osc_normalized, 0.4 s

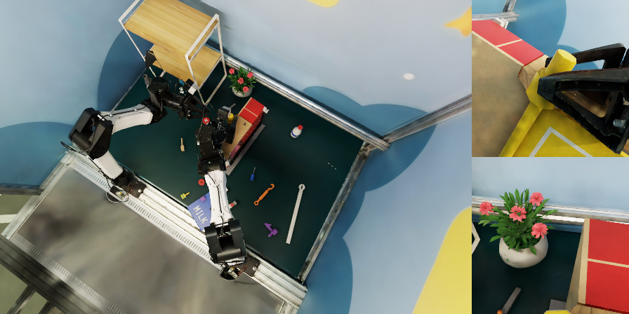R 446 10 215, 94 12 -32, 13 -99 3, 41. L 419 109 204, 24 -97 -3, -85 -22 48, 30. Camera 183 -180 1007, 18 11 -98, 53 -84 1

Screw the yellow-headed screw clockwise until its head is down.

[-0.026, -0.013, -0.017, -0.012, 0.009, 0.433, 0.09, 0.000, 0.000, 0.000, 0.000, 0.000, 0.000, 0.34]
